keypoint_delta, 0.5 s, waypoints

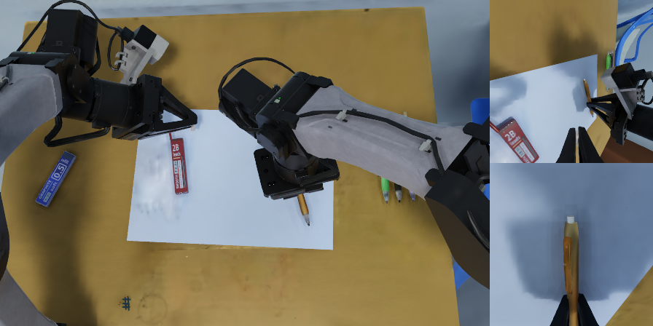R 13 855 270, 2 100 -1, 97 -2 22, 10. L -139 785 348, 79 61 5, 61 -78 -11, 4. Camera 871, -7 94 34, 100 7 0

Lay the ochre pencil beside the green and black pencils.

R516459491478496503460501498 L500500500497504500503496500
